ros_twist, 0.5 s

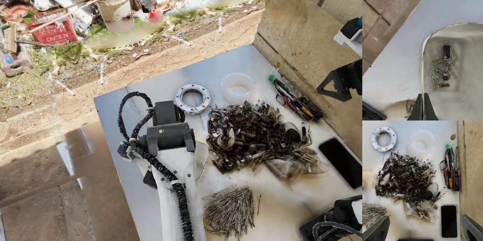R 277 -277 314, 48 1 -88, 0 -100 -1, 94. L 297 173 152, 14 13 -98, 69 -72 0, 2. Camera 121 199 713, 46 -21 -86, -42 -91 0

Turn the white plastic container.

right_twist: {linear: {x: 0.000, y: 0.000, z: 0.000}, angular: {x: 0.00, y: 0.00, z: 0.00}}
right_gripper: {position: 0.094}
left_twist: {linear: {x: 0.025, y: 0.004, z: 0.007}, angular: {x: -0.01, y: 0.01, z: -0.70}}
left_gripper: {position: 0.000}
